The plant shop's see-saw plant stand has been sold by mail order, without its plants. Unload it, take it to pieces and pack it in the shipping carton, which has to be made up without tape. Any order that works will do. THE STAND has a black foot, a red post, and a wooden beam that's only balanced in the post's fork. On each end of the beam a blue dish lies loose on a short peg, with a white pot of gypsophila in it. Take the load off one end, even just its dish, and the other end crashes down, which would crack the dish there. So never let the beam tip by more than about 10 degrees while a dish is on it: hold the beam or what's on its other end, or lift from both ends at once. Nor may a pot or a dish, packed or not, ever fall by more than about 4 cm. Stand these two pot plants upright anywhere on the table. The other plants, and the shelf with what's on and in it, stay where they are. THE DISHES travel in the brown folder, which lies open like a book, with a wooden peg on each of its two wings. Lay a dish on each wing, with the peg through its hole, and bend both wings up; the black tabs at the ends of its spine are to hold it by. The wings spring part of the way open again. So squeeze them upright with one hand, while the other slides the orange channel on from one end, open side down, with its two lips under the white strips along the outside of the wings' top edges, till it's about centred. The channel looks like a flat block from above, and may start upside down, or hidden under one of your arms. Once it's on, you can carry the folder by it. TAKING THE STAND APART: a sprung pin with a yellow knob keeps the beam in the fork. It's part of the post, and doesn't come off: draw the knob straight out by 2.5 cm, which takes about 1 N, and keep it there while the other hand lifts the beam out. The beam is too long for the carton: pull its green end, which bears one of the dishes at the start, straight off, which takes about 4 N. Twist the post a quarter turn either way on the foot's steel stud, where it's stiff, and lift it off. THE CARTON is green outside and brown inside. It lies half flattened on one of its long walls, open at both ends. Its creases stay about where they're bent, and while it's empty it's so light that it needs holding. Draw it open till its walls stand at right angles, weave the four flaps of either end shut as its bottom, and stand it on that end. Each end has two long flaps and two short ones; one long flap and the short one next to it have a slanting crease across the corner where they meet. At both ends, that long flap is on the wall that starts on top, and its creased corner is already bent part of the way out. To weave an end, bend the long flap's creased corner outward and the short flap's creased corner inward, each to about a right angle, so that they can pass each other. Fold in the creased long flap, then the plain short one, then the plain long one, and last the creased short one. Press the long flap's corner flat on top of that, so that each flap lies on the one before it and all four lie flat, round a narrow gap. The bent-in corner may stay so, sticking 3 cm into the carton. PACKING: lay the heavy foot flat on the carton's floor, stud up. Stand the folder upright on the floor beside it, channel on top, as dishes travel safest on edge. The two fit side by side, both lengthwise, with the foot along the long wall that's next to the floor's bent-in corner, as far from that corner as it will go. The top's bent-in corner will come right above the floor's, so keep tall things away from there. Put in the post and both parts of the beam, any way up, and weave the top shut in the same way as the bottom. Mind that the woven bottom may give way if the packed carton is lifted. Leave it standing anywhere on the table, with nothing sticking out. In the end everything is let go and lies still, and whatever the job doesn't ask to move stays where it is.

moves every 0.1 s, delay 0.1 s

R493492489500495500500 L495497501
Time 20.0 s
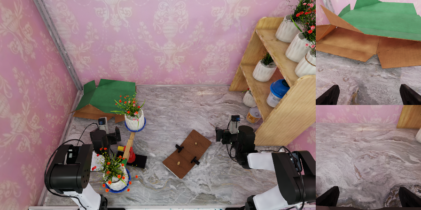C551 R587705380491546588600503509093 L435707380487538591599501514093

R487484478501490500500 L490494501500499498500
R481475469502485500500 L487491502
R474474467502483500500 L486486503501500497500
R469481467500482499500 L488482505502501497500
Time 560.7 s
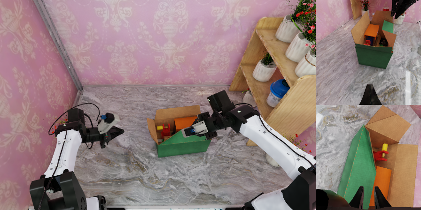C551 R539670356441578523474456586005 L464672354584541535539500408000

R534468495489518513495
R533467495490518514500
R531465497491518514500
R529463498492518514500
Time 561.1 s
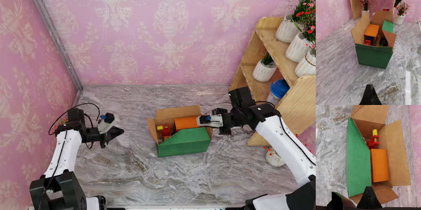C551 R551665358440575528498464593000 L464672354584541535539500408000

R526467500493518514500
R525471500493518514500
R521479502493518514500
R518483505493518514500
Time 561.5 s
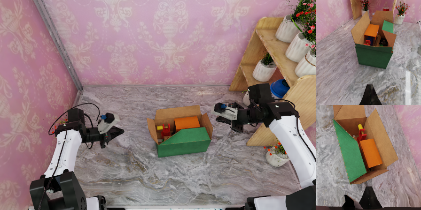C551 R562660361440572536524473593000 L464672354584541535539500408000

R512492508494518514500
R508500512494519514500
R502513515495519513500
R499518519496519512500
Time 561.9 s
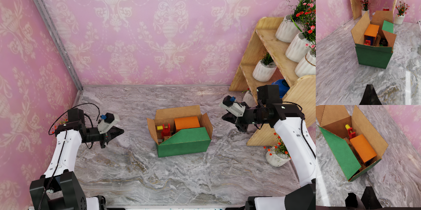C551 R569663364442570542549489586000 L464672354584541535539500408000

R497512518499515509500
R496506519502512507500
R495503518504509505500
R494506515504507504500
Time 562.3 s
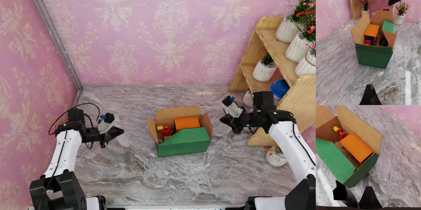C551 R569671368443568547563499578000 L464672354584541535539500408000

R494505513504505502500
R495503512504504502500
R495501511504503501500
R495502510503503501500
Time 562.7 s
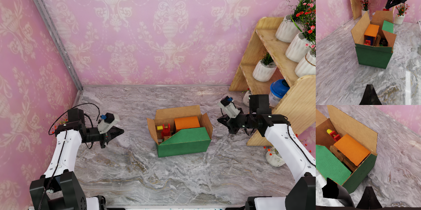C551 R568674370444567549567501574000 L464672354584541535539500408000

R495504509503502501500
R495505509502502501500
R496505508
R496502507
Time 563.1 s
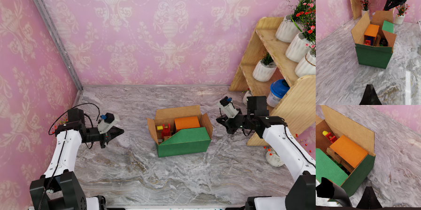C551 R567676371445566551570503571000 L464672354584541535539500408000

R496499505503500500500
R496498504503499499500
R496497503503499499500
R496497503503498499500
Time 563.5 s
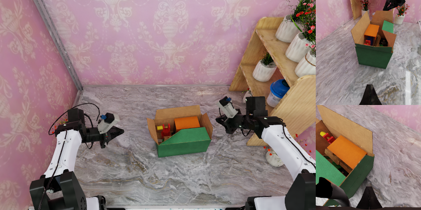C551 R567677372446566552571503570000 L464672354584541535539500408000

R497497503503498499500
R497497503503498499500
R496497503503498499500
R496497503503498499500
R497497503503498499500
R497497503503498499500
R496497503503498499500
R496497503503498499500
R497497503503498499500
R496497503503498499500
R496497503503498499500
R496497503503498499500
R496497503503498499500
R496497503503498499500
R497497502503498500500
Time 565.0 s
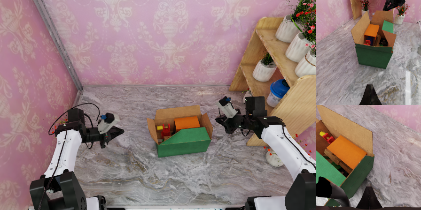C551 R567677372446566552571503570000 L464672354584541535539500408000

R499497502503498500500
R500498501
hold
hold
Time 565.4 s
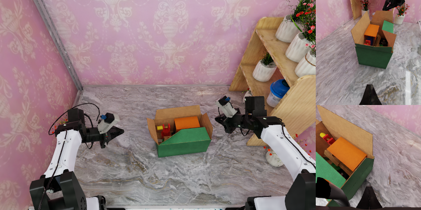C551 R566676373446565553571502571000 L464672354584541535539500408000

hold
R489501499501503500500
R479503497500508500500
R471503496498504498500
R472498497498500496500
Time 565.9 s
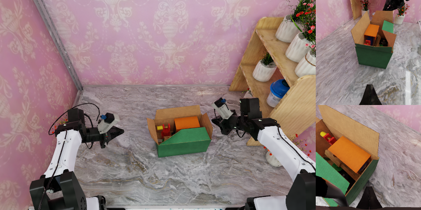C551 R559680371447568551570503571000 L464672354584541535539500408000

R477496501497494494500
R477500500494487493500
R479509498492484491500
R482518492490483489500
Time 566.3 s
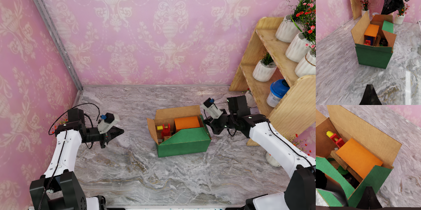C551 R553680372447572545565501576000 L464672354584541535539500408000

R487530486487487487500
R491540483484492484500
R497534484487496486500
R502523486489498489500
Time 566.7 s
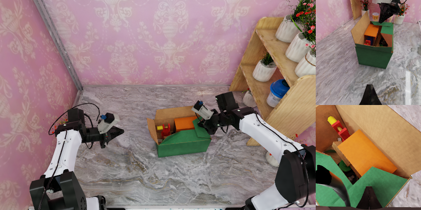C551 R547688372451581532556501583000 L464672354584541535539500408000

R506518486491500492500
R507518486491500493500
R507518486491500494500
R507518486491500494500
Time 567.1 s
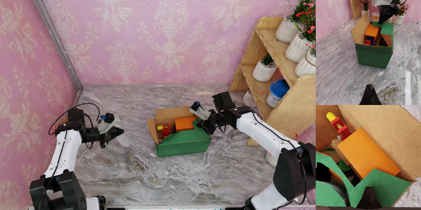C551 R547688372452582532555500583000 L464672354584541535539500408000

R506503487492500495500
R506489488494499496500
R503472492496502497500
R498458499500505499500
R494458505501511500500
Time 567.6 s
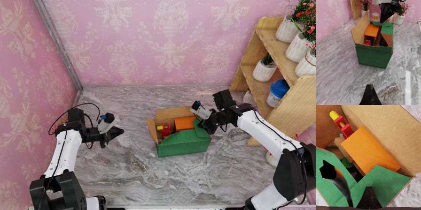C551 R548684370454584530556501583000 L464672354584541535539500408000

R493466507499515500500
R492476509497521499500
R492480514497525499500
R490485518496528499500
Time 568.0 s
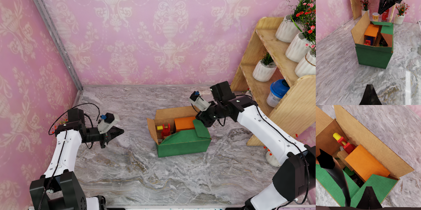C551 R543672374458582538567500575000 L464672354584541535539500408000

R491486520496531499500
R492485522497532498500
R493483521497532498500
R499488514498525499500
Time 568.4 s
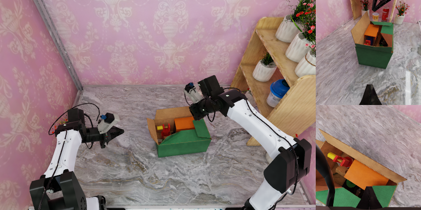C551 R537669380467583544581501558000 L464672354584541535539500408000

R506494507498517499500
R511499500498511498500
R508498500499507498500
R506497501500505498500
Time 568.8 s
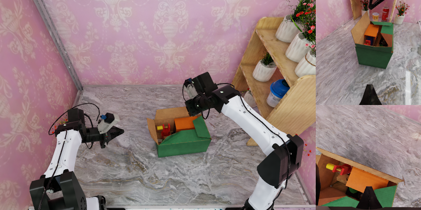C551 R536667382474584547589502546000 L464672354584541535539500408000

R505496501500504499500
R504496501500503499500
R503496501
R503496501
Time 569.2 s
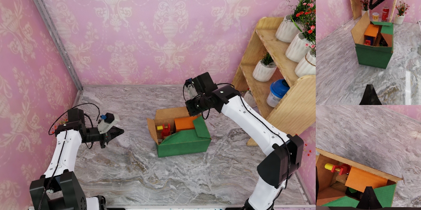C551 R537668382475585547590501544000 L464672354584541535539500408000

R503496501
R503496502
R503496502
R503496501
R503496501
R503496501
R503496502
R503496502
R503496502
R502496502
R502497501
R502497502
R502497502
R502497501
R502497501
R502497502
R501496516
R499496530
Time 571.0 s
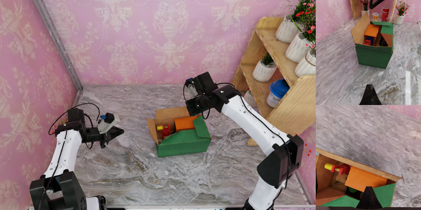C551 R537667383476585547590501544000 L464672354584541535539500408000

R497498539
R500502537
R503503523499499498500
R503508513
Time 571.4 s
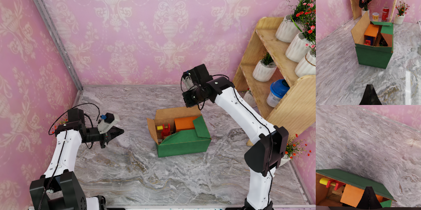C551 R535667396477584549591500542000 L464672354584541535539500408000

R502511506
R501513506
R501517507
R501518507
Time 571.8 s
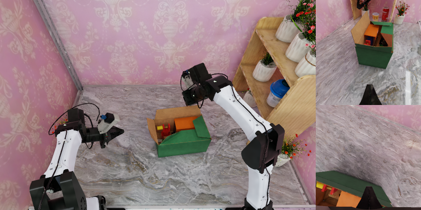C551 R535669397477584549590500543000 L464672354584541535539500408000

R500516507
R500514506
R500513506
R500514506
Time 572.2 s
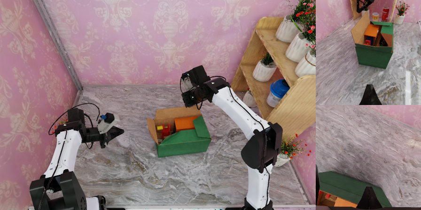C551 R535673397477585548590500543000 L464672354584541535539500408000

R501510506
R501507505
R501506504
R501506503
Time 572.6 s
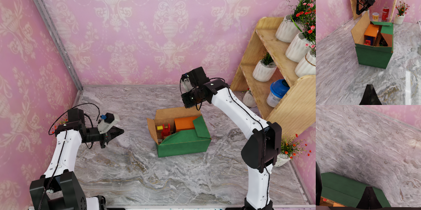C551 R535674398477584549590500543000 L464672354584541535539500408000

R501506502
R501506502
R501506502
R501506502
R501506502
R501506502
R501506502
R501506502
R501506502
R501504501
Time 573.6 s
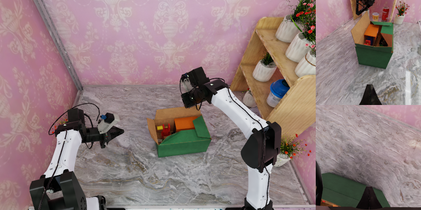C551 R535675399477584548590500543000 L464672354584541535539500408000

R501502500
hold
hold
hold
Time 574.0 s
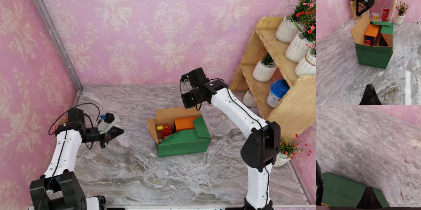C551 R535676399477585548590500543000 L464672354584541535539500408000

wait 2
R499501492
R498503484
R499501477
R502498470
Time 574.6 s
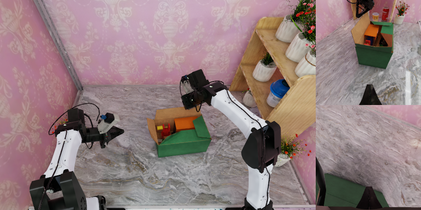C551 R535678399476584550590500543000 L464672354584541535539500408000

R503501466497500499500
R503503466497500499500
R503505467497501499500
R503503470
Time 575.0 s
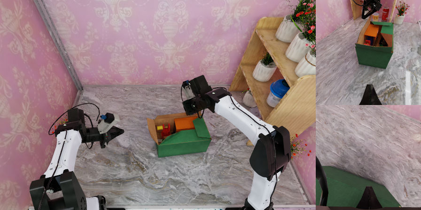C551 R536681389476585547589501545000 L464672354584541535539500408000

R503503473499501499500
R503504475
R504508476500502499500
R505514474498502499500
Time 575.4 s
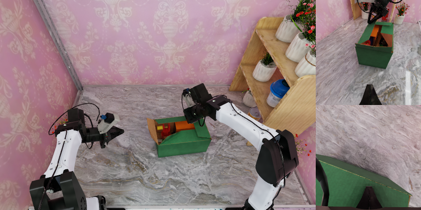C551 R537684384476585547589500545000 L464672354584541535539500408000

R506524470494501497500
R508532467492501495500
R507525472492501495500
R507523473490501495500
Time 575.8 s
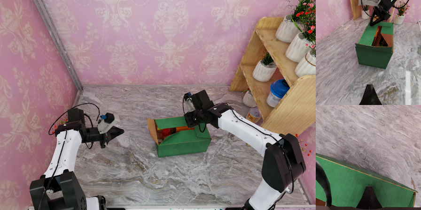C551 R538687381475582551590500544000 L464672354584541535539500408000

R507522475489500494500
R507522475488500494500
R507521475488500494500
R507521475488500494500
R506502476491500496500
R506483476493500497500
R505465475494500498500
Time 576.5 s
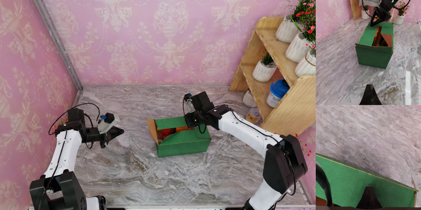C551 R538687380476582551590499544000 L464672354584541535539500408000

R504448476497500499500
R500435479
R499431477
R488448472503502499514
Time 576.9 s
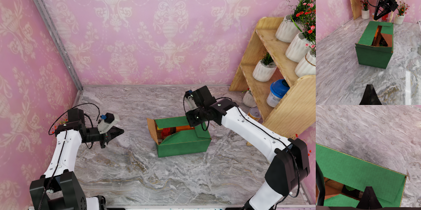C551 R537673376476584548589500545000 L464672354584541535539500408000

R479468467504503496506
R474483466505503493500
R474485471506505492504
R475482478509507493508
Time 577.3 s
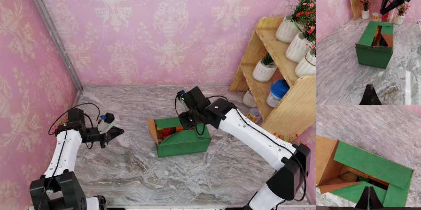C551 R528668366477584549587496549005 L464672354584541535539500408000

R474481483510508493500
R483488488508508494500
R484491488507508493509
R482490487508509493509
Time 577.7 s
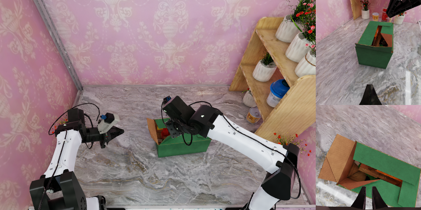C551 R517665359481582554587488548013 L464672354584541535539500408000

R475487484510508493505
R481488485508506494500
R484492485509507493511
R484493486510508492511
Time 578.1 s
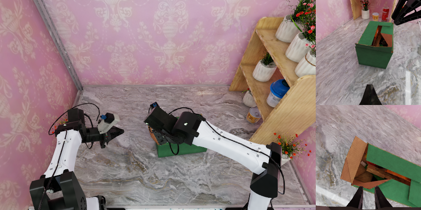C551 R506665353486579559586480546022 L464672354584541535539500408000

R479494486511508492506
R483496486510506493500
R492501489509506493505
R500503494509506493505
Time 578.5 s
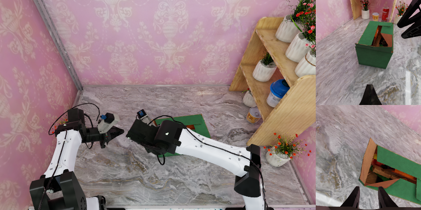C551 R497666347492576564586472543031 L464672354584541535539500408000

R499502497510506494500
R497502497509505495500
R496500496508504496500
R498497497508503497500
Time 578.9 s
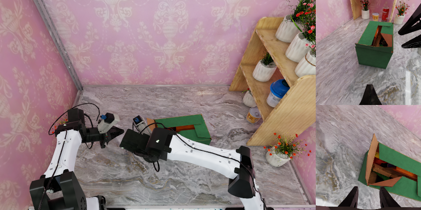C551 R495671346499573568585465539034 L464672354584541535539500408000

R499495499508503497500
R500495499508503497500
R499497499507503497500
R498498498507503497500
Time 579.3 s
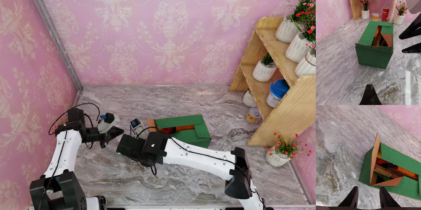C551 R493673345501571570584462538034 L464672354584541535539500408000

R500495498506503498500
R501492499506503499500
R503490500505502499500
R503489501505502499500
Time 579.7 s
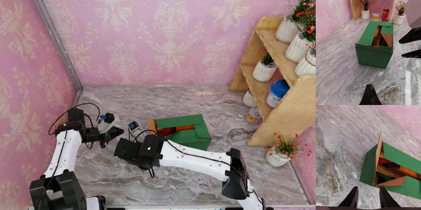C551 R492674344502570571584461537034 L464672354584541535539500408000

R503490501505502499500
R503490501505502499500
R504490500505502499500
R504490500505502499500
R504490500505502498500
R503490500505502498500
R503490500504502499500
R503491500504502499500
R504492500504502498500
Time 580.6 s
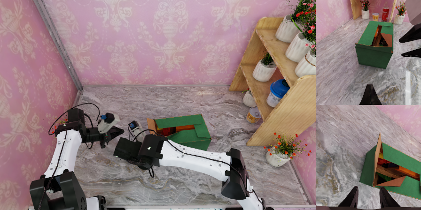C551 R492673344502570571585461536034 L464672354584541535539500408000

R504492500504502498500
R504492500504501498500
R503492500504501499500
R503492500504501499500
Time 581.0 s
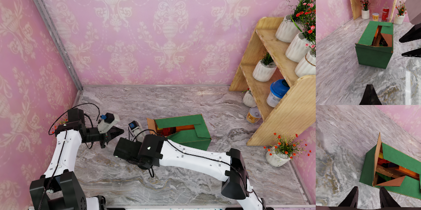C551 R492673344502570571585461536034 L464672354584541535539500408000

R503492500504501499500
R503492500504501498500
R504492500504501498500
R503493500504501499500
R503493500504501499500
R503493499504501499500
R503493499503501499500
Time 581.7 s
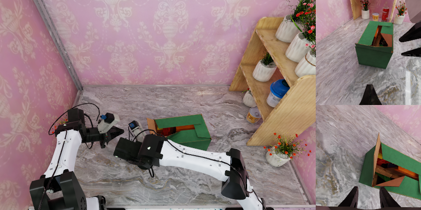C551 R492673344502569572585460535034 L464672354584541535539500408000

R503494499503501499500
R503494499503501499500
R503494499503501499500
R503494499503501499500
R503494499503501499500
R503494500503501499500
R503495500
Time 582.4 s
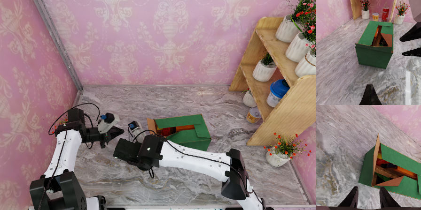C551 R492673344503568573584459535034 L464672354584541535539500408000

R502496501
R501497501
R501497500
R501497500
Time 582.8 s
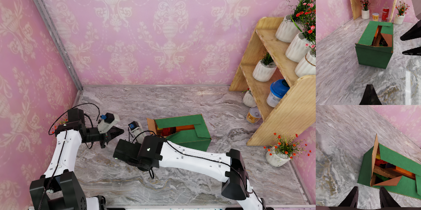C551 R493672344504567574584458534034 L464672354584541535539500408000

R504500504501502501500
R506503508502504502500
R506507512502504502500
R505508515502503502500
R504505517501502503500
R503502517501502503500
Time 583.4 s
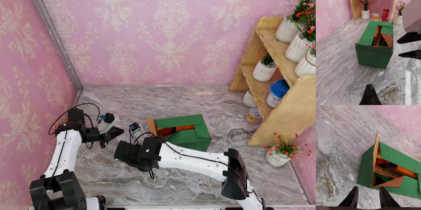C551 R494676346506567574585457532034 L464672354584541535539500408000

R502499515501500503500
R501497509
R501499508
R501497508
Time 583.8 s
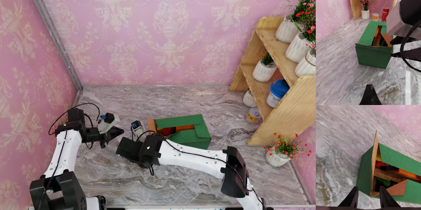C551 R494679349506566575585457531034 L464672354584541535539500408000

R502497510
R503497510
R502495508
R501493505
